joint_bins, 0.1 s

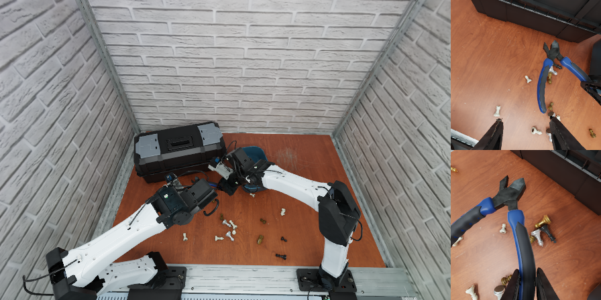R joints 46 110 87 -32 -16 -6, 309 88 136, 17 59 -79, 86 -49 -17, 18. L joints -50 62 63 -74 -30 -78, 197 197 213, 53 13 -84, 48 -86 17, 47. Camera -110 71 880, 63 0 -77, 1 -100 1

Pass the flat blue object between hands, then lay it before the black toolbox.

129 129 130 127 128 128 0 129 129 128 129 128 129 125
